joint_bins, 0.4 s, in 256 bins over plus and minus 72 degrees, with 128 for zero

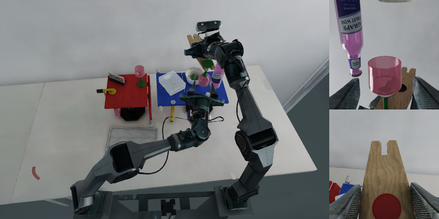R joints 17 104 -123 -5 61 8, 481 -159 420, 81 16 -56, 20 -98 0, 58. L joints -65 128 -108 -84 -59 -105, 362 -169 329, 98 -21 0, 21 98 0, 63. Camera -123 11 916, 54 -3 -84, -4 -100 1

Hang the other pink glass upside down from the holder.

128 128 128 128 128 128 117 133 103 161 126 150 131 164
